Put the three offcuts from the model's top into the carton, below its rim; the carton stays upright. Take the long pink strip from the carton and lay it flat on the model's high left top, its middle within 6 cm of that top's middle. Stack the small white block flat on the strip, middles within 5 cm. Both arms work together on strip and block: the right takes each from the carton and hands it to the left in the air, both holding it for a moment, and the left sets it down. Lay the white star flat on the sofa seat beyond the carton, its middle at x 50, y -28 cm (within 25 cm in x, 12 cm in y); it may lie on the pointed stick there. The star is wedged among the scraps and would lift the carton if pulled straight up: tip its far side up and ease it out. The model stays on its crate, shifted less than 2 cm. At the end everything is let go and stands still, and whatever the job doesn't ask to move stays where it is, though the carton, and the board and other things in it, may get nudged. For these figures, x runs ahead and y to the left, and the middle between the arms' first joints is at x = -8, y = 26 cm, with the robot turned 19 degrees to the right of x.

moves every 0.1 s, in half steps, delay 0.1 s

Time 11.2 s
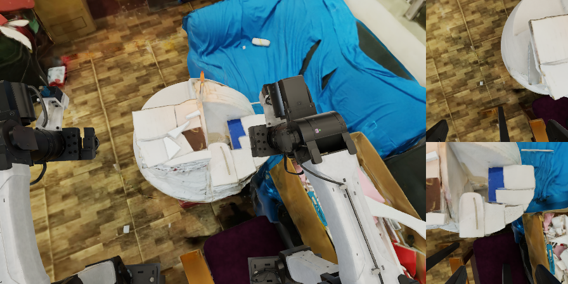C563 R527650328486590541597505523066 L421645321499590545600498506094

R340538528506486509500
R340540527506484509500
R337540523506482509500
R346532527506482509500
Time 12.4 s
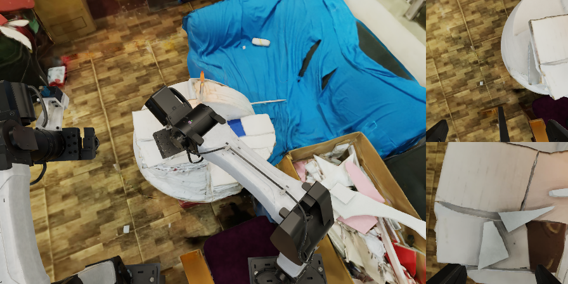C563 R473666335471590534587509549066 L421645321499590545600498506094

R485492506
R485494506
R485492506
R485494506
R487494505
R487494505
R487494505
R487494505
R487494505
R487494505
R487494505
R490498502
R494500499
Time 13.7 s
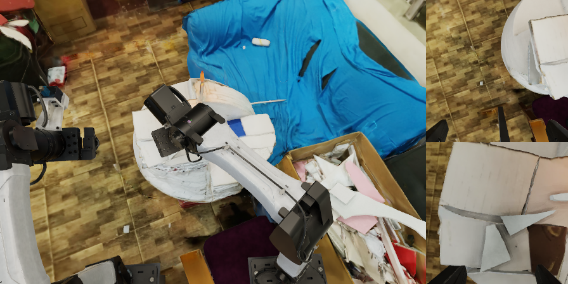C563 R472665336470589535587510549066 L421645321499590545600498506094

hold
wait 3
R491506506502500501500
R484512512505500503500
R480534517
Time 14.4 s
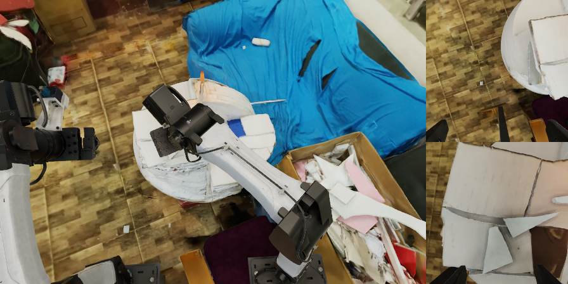C563 R471665336469588536586511550066 L421645321499590545600498506094

R478554520503500503500
R484566512
R491564506498500499500
R496548501
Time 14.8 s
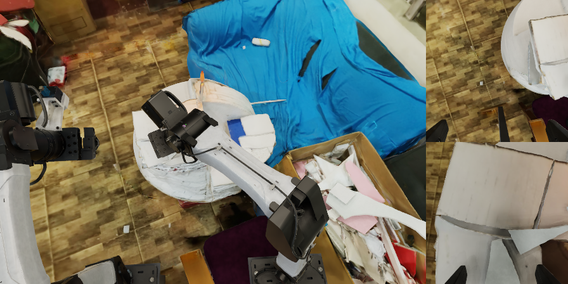C563 R468670338468587536586511550066 L421645321499590545600498506094

R500536498498500499500
R501526498
R501516498
R503514497
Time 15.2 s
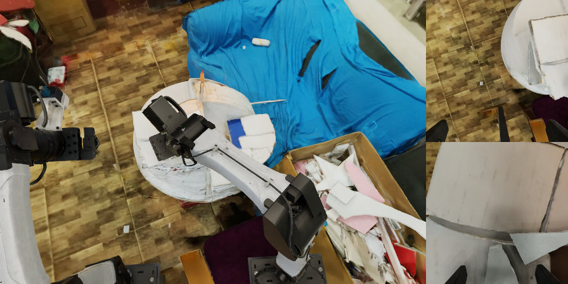C563 R468676338468588536586511550066 L421645321499590545600498506094

R505516497
R505516497
R505516495
R505516495
R505516495
R507516496
R507516496
R505514497
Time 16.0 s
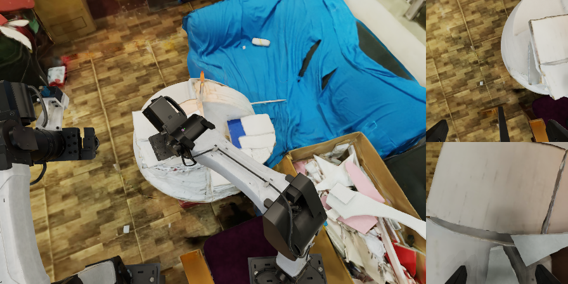C563 R467676338468587536586511550066 L421645321499590545600498506094

R505512497
R505512497
R505512497
R503510497
R503510497
R504510499
R503510497
R503510497
R503508497
R503508497
R503508497
R504508499
R504508499
R503508497
R503508497
R504508499
R503508497
R503508497
R503508497
R504508499
R503508497
R504506499
R504506499
R504506499
R504504499
R504504499
R504504499
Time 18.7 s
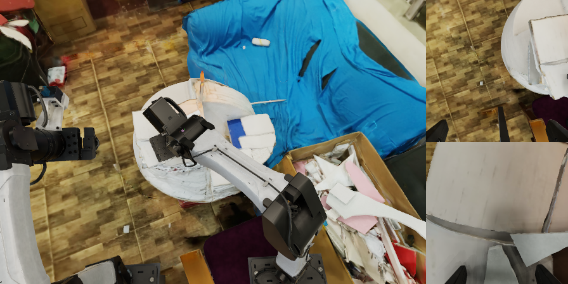C563 R468677338468588535586511550066 L421645321499590545600498506094

R504504499
R504504499
R504504499
R504504499
R504504499
R502504500
R504502499500502498460
R504502499500502498460
R501502498500502498460
R501502498500500498469
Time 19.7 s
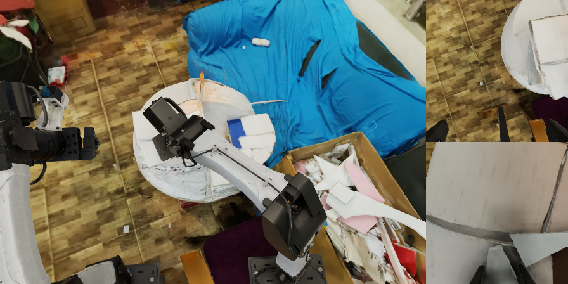C563 R468677338468588536586511550031 L421645321499590545600498506094

R501502498500500498470
R501500498498500499470
R510494491495500495490
R517488484492502492490
R520450483492502492490
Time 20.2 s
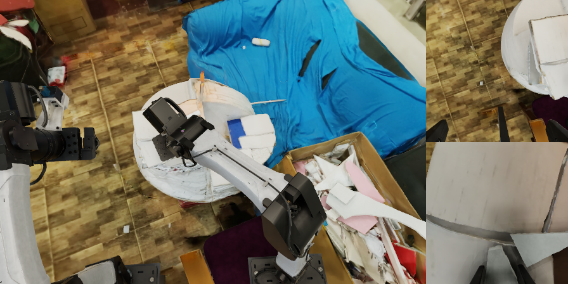C563 R468677338468588535586511550031 L421645321499590545600498506094

R519416485494502491490
R523394486499504496490
R530396489502508500490
R565432478503516497490
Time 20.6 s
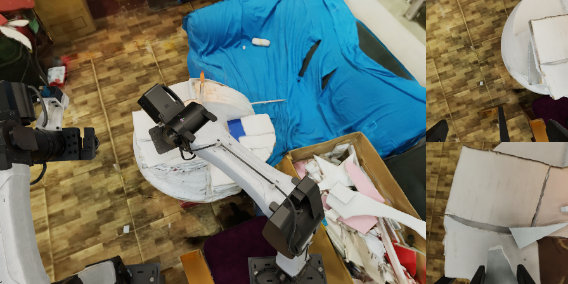C563 R468665338469588535586511550031 L421645321499590545600498506094

R594448471510522498490
R636464473514528499490
R663468483518532500490
R675480501521536501490
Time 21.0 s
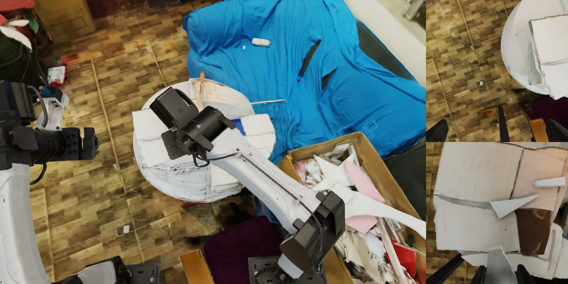C563 R481662332474589537590508544031 L421645321499590545600498506094

R673492509523536501490
R667504509522532499490
R662506508522530497490
R657508503522530497490
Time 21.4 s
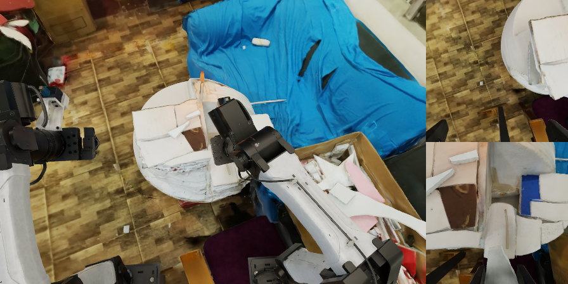C563 R507664331482587546596506527031 L421645321499590545600498506094

R654510498520530497490
R647516487517530496490
R641522480514530497490
R635530469512530497490
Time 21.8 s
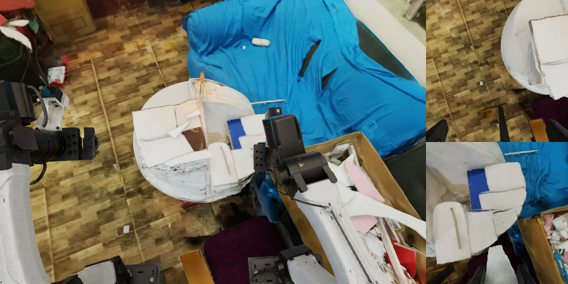C563 R535670329495585553600502506031 L421645321499590545600498506094

R633536462510532500490
R626542451510532500490
R621544446508534498490
R615548439508534498490
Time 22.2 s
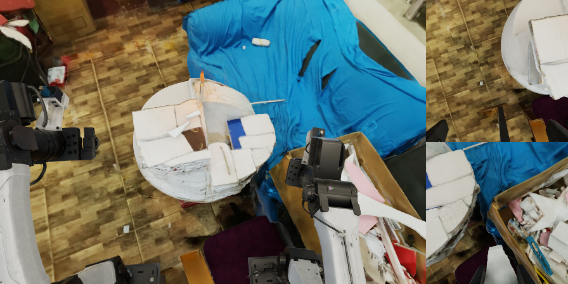C563 R562680320510584553598502478031 L421645321499590545600498506094

R614550437505534497490
R618552434505536495490
R622550433506536492490
R626550432506538490490
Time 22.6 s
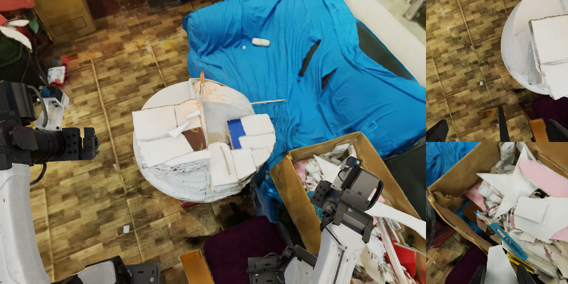C563 R582692306524586545587502451032 L421645321499590545600498506094

R631552431503538489490
R627552436502536489490
R621554438500534490490
R595558450498522490490
